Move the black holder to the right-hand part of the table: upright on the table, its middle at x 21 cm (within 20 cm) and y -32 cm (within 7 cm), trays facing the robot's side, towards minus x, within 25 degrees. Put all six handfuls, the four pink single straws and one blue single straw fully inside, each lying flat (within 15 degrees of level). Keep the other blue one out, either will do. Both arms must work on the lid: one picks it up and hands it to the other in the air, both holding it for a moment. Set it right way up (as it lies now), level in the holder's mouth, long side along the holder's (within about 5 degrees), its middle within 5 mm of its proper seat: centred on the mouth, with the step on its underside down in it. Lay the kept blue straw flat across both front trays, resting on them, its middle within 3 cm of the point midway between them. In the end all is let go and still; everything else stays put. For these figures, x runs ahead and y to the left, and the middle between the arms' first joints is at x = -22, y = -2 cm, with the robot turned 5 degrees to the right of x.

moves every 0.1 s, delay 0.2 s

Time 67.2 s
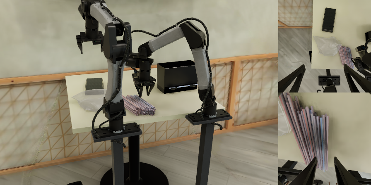C522 R505632574497600504588501548044 L442571569486589544595500531093

hold
R501506500
R500512500
R499518501500499501500
R497520502
R497520503
R496520504
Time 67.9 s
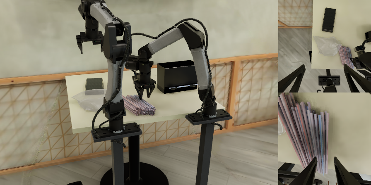C522 R506638573498600504587500549044 L442571569486589544595500531093

R498519504
R502519504500501500500
R504515503
R501505504
R498499504
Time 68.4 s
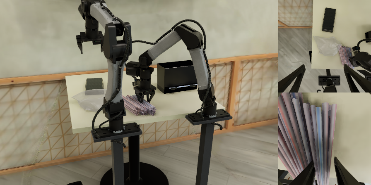C522 R506646573499600503587500550044 L442571569486589544595500531093

R499497504
R499497504
R500497504
R499497503501501501460
R499497503501501501460
